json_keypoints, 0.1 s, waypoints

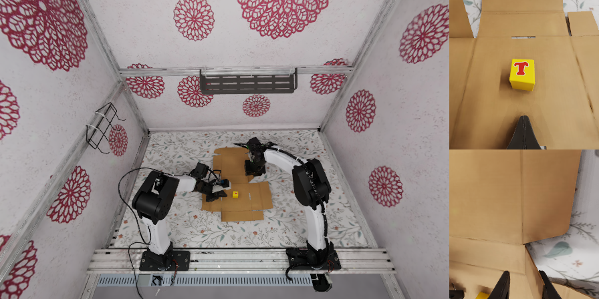R 391 -77 42, 9 23 -97, 1 -97 -23, 31. L 286 58 16, -2 -76 -65, -100 2 0, 0. Camera -126 41 891, 63 1 -78, -1 -100 -2
{"right": {"points": [380.1, -104.5, 158.4, 390.7, -52.3, 47.8, 391.2, -101.9, 36.2]}, "left": {"points": [288.1, 149.2, 94.1, 276.1, 58.4, 16.0, 296.1, 57.9, 16.0]}}

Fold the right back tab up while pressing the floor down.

{"right": {"points": [376.5, -71.7, 164.7, 384.8, -40.3, 46.3, 384.4, -92.2, 43.9]}, "left": {"points": [287.3, 149.6, 93.0, 275.4, 59.5, 14.0, 295.4, 59.1, 14.0]}}
